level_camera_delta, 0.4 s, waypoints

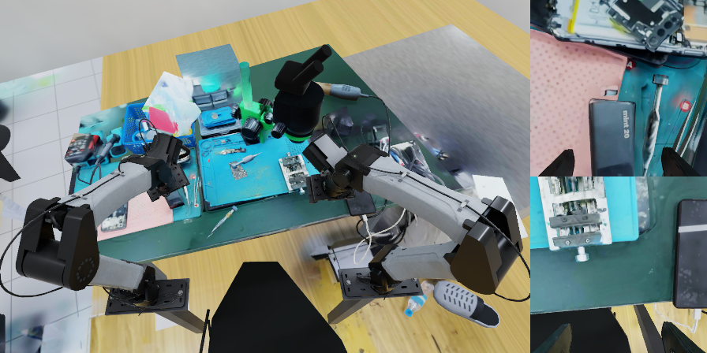R 152 712 404, -4 94 33, 99 0 13, 70. L -300 766 463, -21 89 40, 87 -2 50, 66. Camera 837, -1 84 54, 100 1 0

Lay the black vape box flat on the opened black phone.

R514496501503498500501 L497509496499499502501
